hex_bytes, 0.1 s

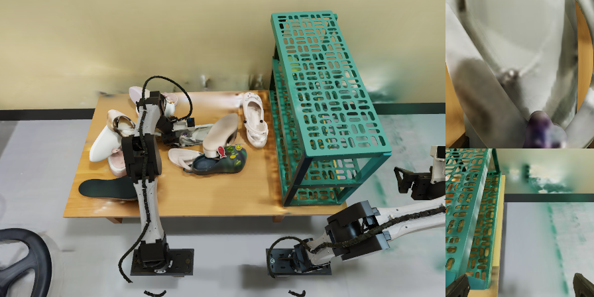R 510 677 311, 0 55 84, 100 -1 0, 93. L -211 966 608, 36 93 4, 12 0 -99, 72. Camera 981, -2 87 50, 100 2 0

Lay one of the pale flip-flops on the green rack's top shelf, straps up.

80080080080080080000082881179E81081B7D33F1
